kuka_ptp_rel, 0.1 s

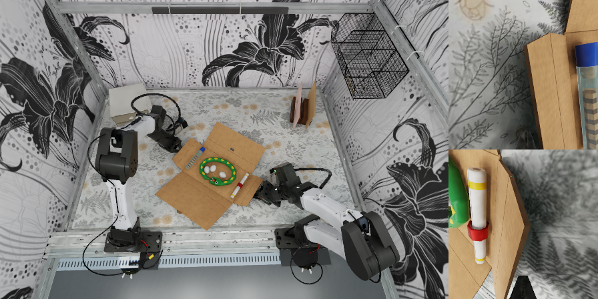R joints 22 61 16 -18 -31 49, 160 -149 23, 17 62 -76, -25 -72 -65, 0. L joints -8 121 82 -47 32 31, 380 165 18, -2 -50 -87, -65 -65 39, 0. Camera -151 1 936, 50 -3 -87, -3 -100 2

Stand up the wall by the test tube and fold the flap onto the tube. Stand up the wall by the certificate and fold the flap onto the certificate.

R: PTP_REL {A1 0.64, A2 0.42, A3 1.15, A4 0.06, A5 -0.13, A6 -0.07}
L: PTP_REL {A1 -0.96, A2 -0.83, A3 -0.55, A4 -0.03, A5 -0.01, A6 -0.03}
